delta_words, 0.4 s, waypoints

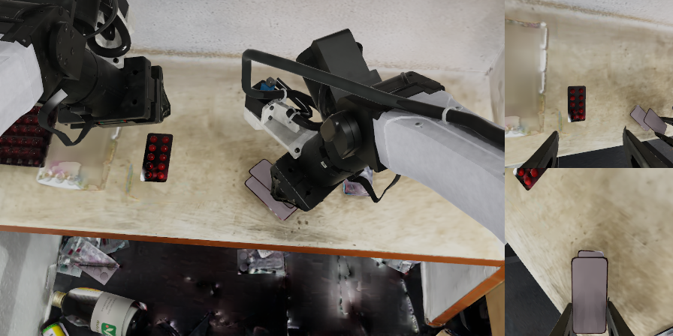R 40 654 286, -39 92 10, 68 21 70, 30. L -137 581 350, 25 92 29, 97 -25 -6, 60. Camera 700, 0 90 43, 100 1 0

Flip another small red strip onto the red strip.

R left 9 up 46 away 15 tipnear 7 cw 11 tipleft 18 close 30 L right 29 up 7 away 9 tipnear 2 ccw 2 tipright 18 open 1
